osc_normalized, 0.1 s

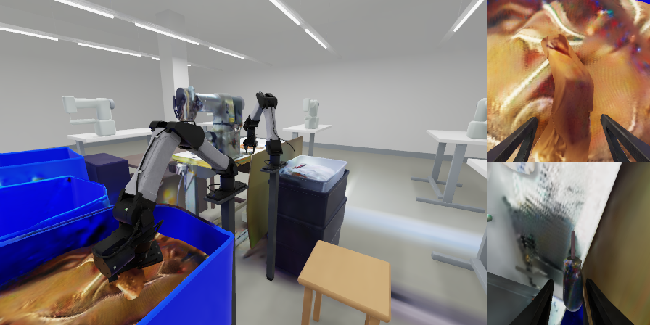R 310 -459 23, 17 -21 -96, -95 -28 -11, 48. L 38 645 -92, 54 -5 -84, -23 -97 -9, 92. Camera -524 910 369, 53 -81 -26, -84 -55 0

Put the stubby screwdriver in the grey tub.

[0.002, -0.002, 0.001, 0.000, 0.000, 0.000, -0.05, 0.000, -0.001, 0.002, 0.000, 0.000, 0.000, -1.00]
